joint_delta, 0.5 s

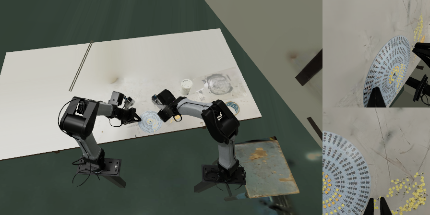R joints 45 115 71 -25 -1 -3, 308 6 17, 25 27 -93, 74 -67 0, 11. L joints -12 100 37 -8 43 -25, 269 139 14, 11 -71 -70, 5 -70 72, 0. Camera -182 4 1000, 48 1 -88, 6 -100 2

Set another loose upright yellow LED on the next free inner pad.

R501500495501501501499 L500500500500500500501
